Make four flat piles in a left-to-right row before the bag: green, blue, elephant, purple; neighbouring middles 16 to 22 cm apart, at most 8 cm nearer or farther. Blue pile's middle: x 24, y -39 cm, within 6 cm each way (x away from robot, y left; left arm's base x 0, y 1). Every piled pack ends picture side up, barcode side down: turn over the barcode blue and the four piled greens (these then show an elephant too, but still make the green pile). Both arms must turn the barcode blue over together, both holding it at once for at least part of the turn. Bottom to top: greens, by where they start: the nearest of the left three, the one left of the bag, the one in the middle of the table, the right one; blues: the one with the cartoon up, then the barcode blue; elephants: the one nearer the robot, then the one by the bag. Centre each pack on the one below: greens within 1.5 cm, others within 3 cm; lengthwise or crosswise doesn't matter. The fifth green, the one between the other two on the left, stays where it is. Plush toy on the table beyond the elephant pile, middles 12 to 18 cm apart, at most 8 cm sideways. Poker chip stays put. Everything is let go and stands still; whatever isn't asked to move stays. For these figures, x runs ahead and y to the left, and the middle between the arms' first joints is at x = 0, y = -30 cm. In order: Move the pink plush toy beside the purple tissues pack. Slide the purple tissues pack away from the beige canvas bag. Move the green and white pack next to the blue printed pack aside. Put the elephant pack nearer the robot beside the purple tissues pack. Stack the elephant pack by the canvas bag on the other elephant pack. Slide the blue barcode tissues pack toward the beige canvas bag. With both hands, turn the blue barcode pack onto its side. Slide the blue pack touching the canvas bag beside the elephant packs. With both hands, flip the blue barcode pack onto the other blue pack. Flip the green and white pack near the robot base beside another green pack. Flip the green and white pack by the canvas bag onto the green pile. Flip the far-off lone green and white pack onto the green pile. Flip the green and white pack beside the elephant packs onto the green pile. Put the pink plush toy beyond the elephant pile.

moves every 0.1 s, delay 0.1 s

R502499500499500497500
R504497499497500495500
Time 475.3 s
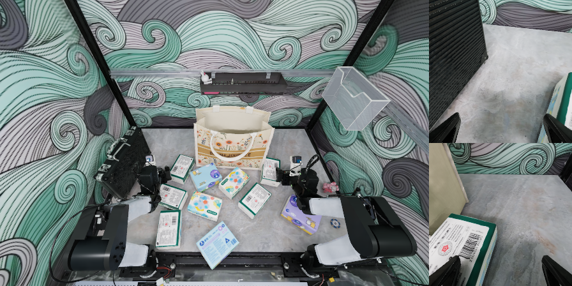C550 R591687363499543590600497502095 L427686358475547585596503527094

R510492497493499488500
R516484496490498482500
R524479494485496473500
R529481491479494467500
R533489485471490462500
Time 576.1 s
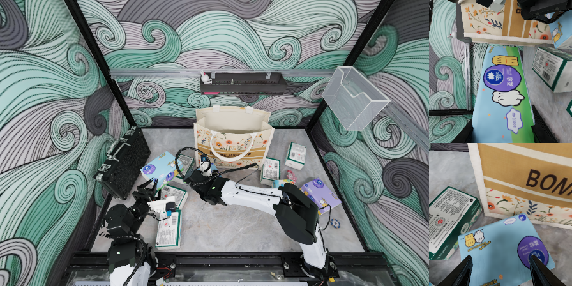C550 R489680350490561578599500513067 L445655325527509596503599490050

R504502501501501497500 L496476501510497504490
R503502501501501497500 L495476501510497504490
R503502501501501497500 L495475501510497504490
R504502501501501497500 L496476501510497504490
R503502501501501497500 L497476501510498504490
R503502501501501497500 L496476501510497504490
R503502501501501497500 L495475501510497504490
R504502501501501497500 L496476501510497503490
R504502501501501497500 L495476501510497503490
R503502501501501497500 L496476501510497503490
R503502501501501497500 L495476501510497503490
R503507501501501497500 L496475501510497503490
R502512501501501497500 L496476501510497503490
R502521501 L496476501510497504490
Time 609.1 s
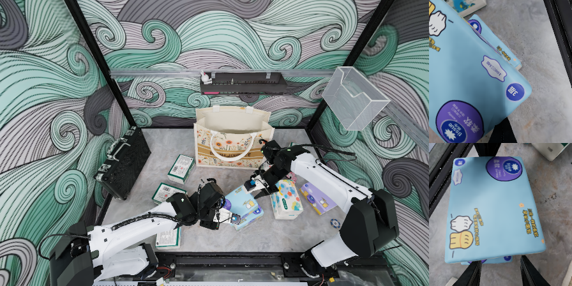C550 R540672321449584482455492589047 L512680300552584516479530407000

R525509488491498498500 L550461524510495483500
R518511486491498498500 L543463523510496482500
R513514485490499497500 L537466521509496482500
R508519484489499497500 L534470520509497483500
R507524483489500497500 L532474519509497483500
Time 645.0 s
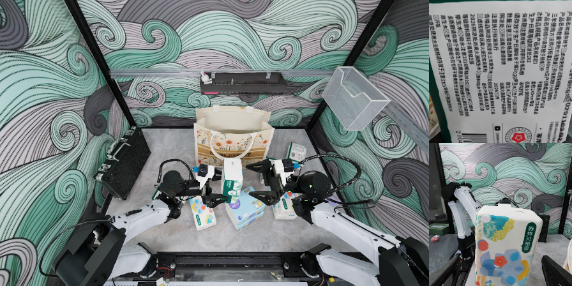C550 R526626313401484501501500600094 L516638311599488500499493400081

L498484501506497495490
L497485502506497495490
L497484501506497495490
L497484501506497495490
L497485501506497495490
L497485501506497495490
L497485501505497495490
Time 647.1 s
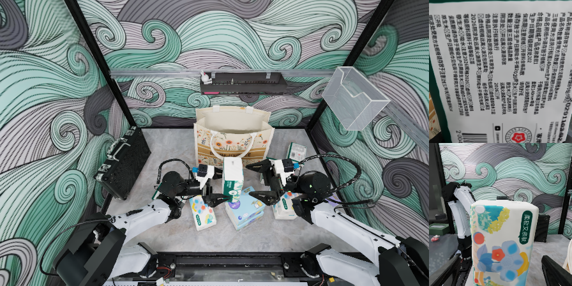C550 R526626313401484501501500600094 L516636312599485502501497400081

L499494500
L499494500
L498495500
L498496500
L498496499
R497500501 L499496499
R494501501499500500500 L499496499
R490501503498501501500 L498496499
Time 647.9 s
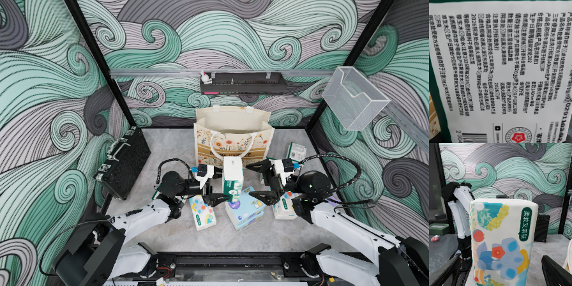C550 R526626313401484500500501600094 L516636312599485502501497400081

R485502504497501501500 L498496499
R483501505497502502500 L498496499
R483499506498503501500 L498496499
R481497505499503501500 L498496499
R480495505500503501500 L499496499
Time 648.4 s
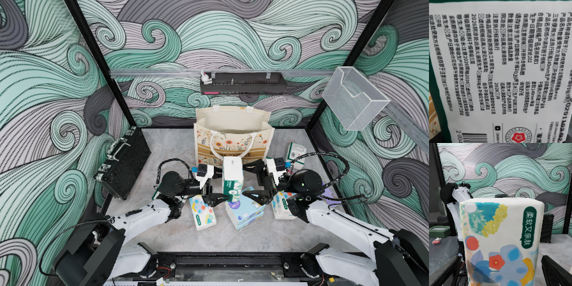C550 R520626313401483500499504600094 L516635312599484502501498400081

R478497505500503501500 L499498500
R479498505500503500500
R483499505500503500500
R487499504500503500500
R493500504500503500500
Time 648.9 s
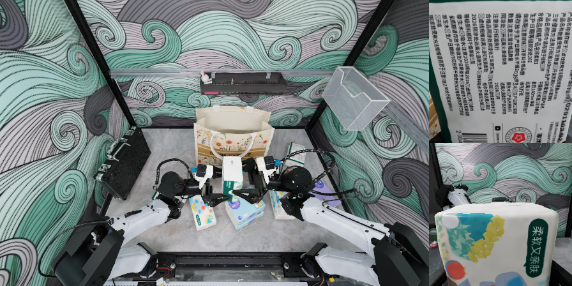C550 R513625314401483500499503600094 L516634311599484501501499400081

R496501504500503500500
R498500504
R498500503
R498500503
R498500503
R498500503
R498500503
R498501503
R499500502
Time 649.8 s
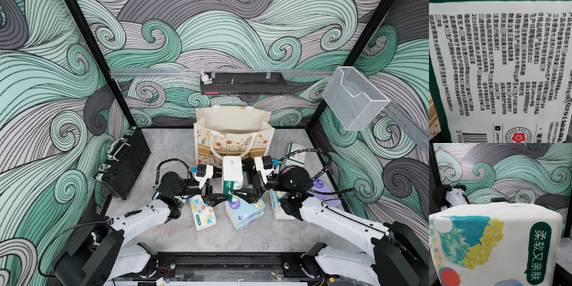C550 R512625314401483500500503600094 L516634311599483502502499400081

R499500502
R499501502
R500501502
R500500502
hold
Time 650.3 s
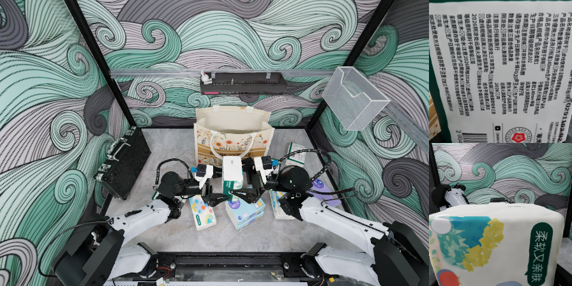C550 R512625314401483501501503600094 L516634311599484502502499400081

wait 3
R500500501500501500460
R500500501500501500460
R500500502499501500460
R500500502499501500460
R500500502499501500460
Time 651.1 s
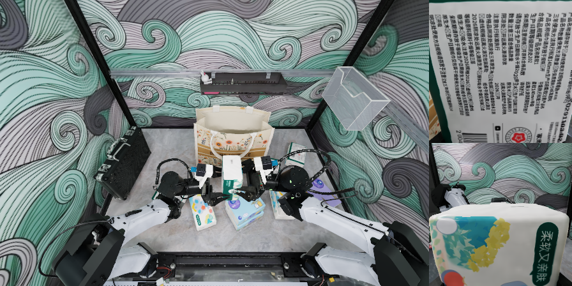C550 R511625314401483501501503600081 L516634312599483503503499400081

hold
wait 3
L500500499500500500514
L500500499500500500513
L500500499500500500512
hold
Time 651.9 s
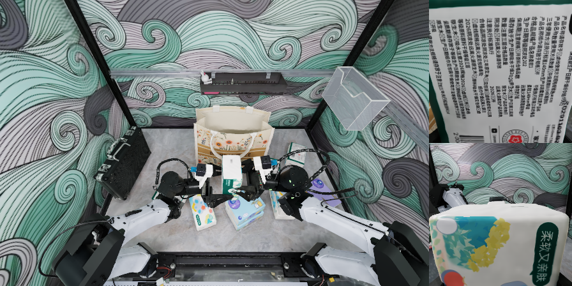C550 R511625315401484503502504600081 L516634312599483503503499400092

R501498499
R501498499
R501498498
R502498498 L499500499
R509500498 L491502499
R516501498 L482503499
R522503496 L472505499
R529505496501500501490 L465505499500500500500
R520506493496500500490 L458501508499494502500
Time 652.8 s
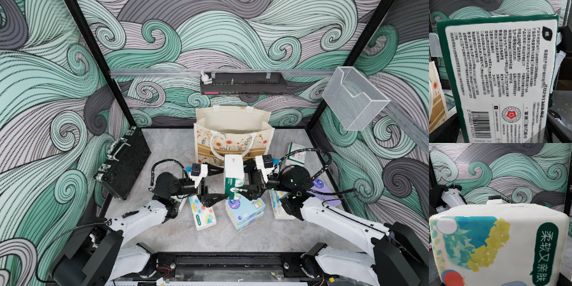C550 R516627317401485506505507600081 L509635313599483504505500400093

R509506487492498499490 L454497519498488504500
R495511485483498496490 L443494536496480506500
R487519487475500493490 L436497549492474509500
R481530491466503488490 L431499558490471509500
R478536496460507484490 L429498561489470509500
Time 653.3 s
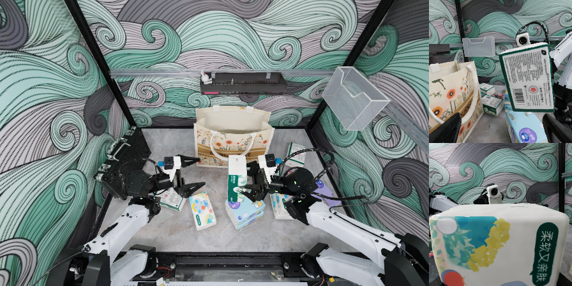C550 R514631316401492512509527596081 L484629327594488532533506406093

R475538499456511478490 L438503554488474507500
R474537501456514473490 L446506547487478506500
R474540501457516467490 L465511532488486503500
R474548501458517461490 L477513522489490502500
R476558500462518454490 L488513512492494500500
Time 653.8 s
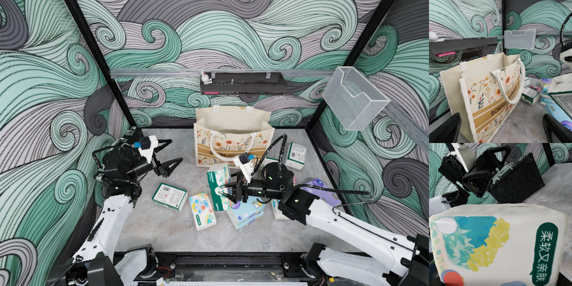C550 R501642316408533522539562568081 L465626342583497555555503417093

R480562496466518450490 L492509509494496500500
R485558494473516449490 L493506508496496500500
R489553492479515449490 L494505508496496500500
R495547491486512451490 L494504508497496500500
R500542490491509453490 L494503508497496500500
